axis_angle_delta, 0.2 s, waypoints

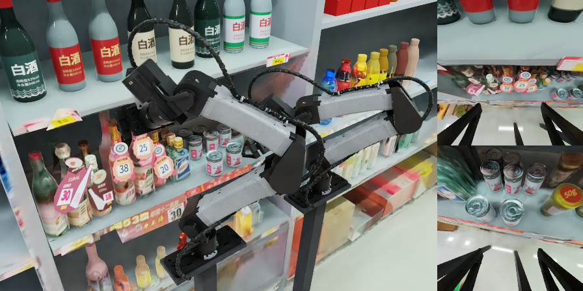R 197 -112 105, 66 13 -73, 18 -98 -1, 85. L 193 262 325, 84 3 -54, 3 -100 -1, 93. Camera -586 578 777, 69 -49 -54, -58 -81 0

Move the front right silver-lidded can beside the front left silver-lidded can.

right position: -0.2 -0.3 0.1; rotation: -0.77 0.55 -0.32 1.4; gripper: 8.5
